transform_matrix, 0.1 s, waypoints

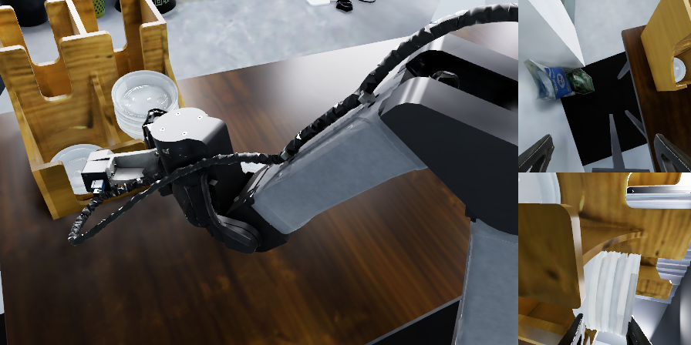R 379 10 125, 94 26 -23, 22 8 97, 39. L 278 361 313, 49 3 -87, 1 -100 -3, 93. Camera -83 7 554, 63 -21 -75, -21 -97 10
right matrix: -0.267 0.220 0.938 0.379 0.964 0.081 0.255 0.010 -0.020 0.972 -0.234 0.125; gripper: 0.039
left matrix: 0.874 0.006 0.486 0.278 -0.009 -1.000 0.028 0.361 0.486 -0.029 -0.873 0.313; gripper: 0.093

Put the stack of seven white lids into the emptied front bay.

right matrix: -0.266 0.211 0.940 0.378 0.964 0.046 0.263 0.010 0.012 0.976 -0.216 0.092; gripper: 0.035
